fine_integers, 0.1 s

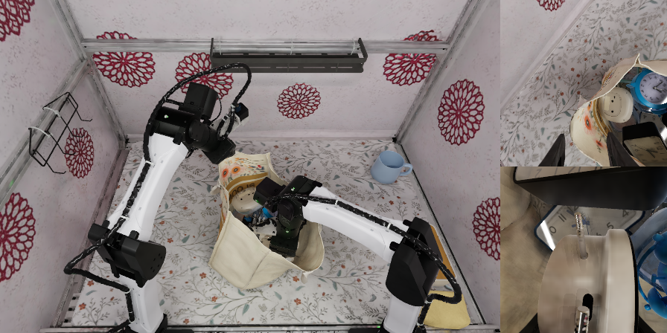R 217 -33 132, -3 5 -100, 96 -26 -5, 60. L 410 119 321, 49 -35 -80, -75 -63 -18, 41. Camera -128 62 891, 64 -1 -77, -1 -100 0
21731,-3304,13183,-24471,-18717,-57,5999,41021,11853,32141,25774,-12955,9555,4149

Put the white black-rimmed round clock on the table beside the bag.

22825,-1737,14576,-25342,-16929,-551,3860,41014,11860,32169,25775,-12954,9561,4134
